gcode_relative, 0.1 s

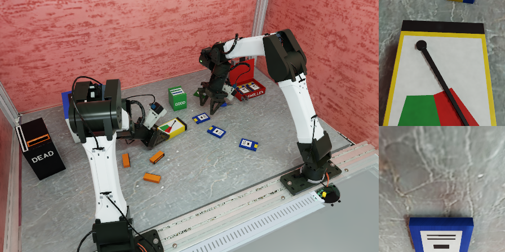R 411 -142 50, -5 34 -94, -99 -12 1, 67. L 380 65 21, 21 -81 -55, -97 -25 -1, 60. Camera -322 261 701, 68 -30 -67, -41 -91 -1

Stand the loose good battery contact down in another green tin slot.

T1 G91 G1 X-0.2 Y0.0 Z-4.9
T2 G91 G1 X0.0 Y0.0 Z0.0 A0.0 B0.0 C0.0 S50.6
